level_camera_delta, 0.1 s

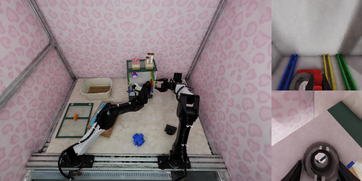R 173 737 688, -80 37 47, 4 81 -58, 61. L 105 718 685, 23 1 97, 1 -100 1, 14. Camera 880, 0 77 64, 100 0 0

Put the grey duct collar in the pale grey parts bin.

R498508506502500499499 L500500500500500500499
